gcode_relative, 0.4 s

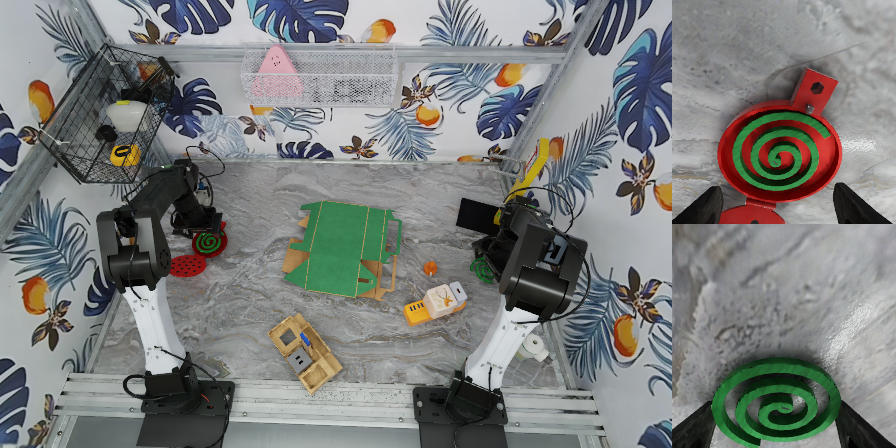R 345 -441 13, -1 0 -100, -92 -38 0, 81. L 416 359 48, -1 -1 -100, 5 -100 0, 77. Camera -116 -43 903, 56 3 -83, 3 -100 -1

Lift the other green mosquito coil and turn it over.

T1 G91 G1 X-3.8 Y4.3 Z23.6 A0.1 B0.0 C-0.1 S81.4
T2 G91 G1 X-0.2 Y-0.4 Z1.6 A0.0 B0.0 C0.0 S77.7
